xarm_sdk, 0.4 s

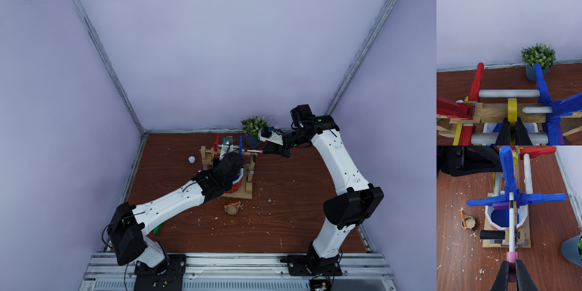R 361 -124 296, 13 69 -71, 99 -10 9, 11. L 354 28 287, 93 -10 -36, -11 -99 1, 8. Camera -104 50 895, 64 3 -77, 1 -100 -3
right.set_servo_cartesian([360.6, -124.0, 295.7, 172.8, -43.9, 89.2])
right.set_gripper_position(97)
left.set_servo_cartesian([354.0, 28.3, 286.6, 178.5, -68.8, -4.8])
left.set_gripper_position(68)

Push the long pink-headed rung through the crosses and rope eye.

right.set_servo_cartesian([360.5, -123.9, 295.8, 172.8, -43.9, 89.2])
right.set_gripper_position(0)
left.set_servo_cartesian([351.9, 32.1, 282.0, 181.0, -68.6, -6.6])
left.set_gripper_position(0)
